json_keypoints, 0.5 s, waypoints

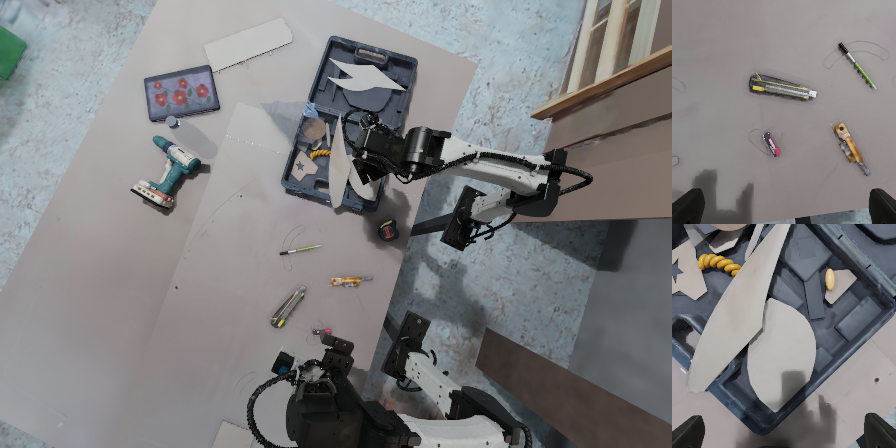R 350 -206 204, 30 -19 -93, -57 -82 -2, 94. L 280 278 316, 47 0 -88, -1 -100 0, 94. Camera 337 56 938, 4 -8 -100, -90 -45 0
{"right": {"points": [313.9, -182.9, 315.6, 382.8, -159.3, 204.5, 317.8, -252.9, 202.7]}, "left": {"points": [223.0, 278.1, 422.3, 279.2, 220.9, 316.3, 280.0, 334.9, 316.5]}}

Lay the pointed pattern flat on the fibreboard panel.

{"right": {"points": [406.6, -113.5, 237.1, 481.8, -130.2, 128.8, 374.7, -168.4, 120.4]}}
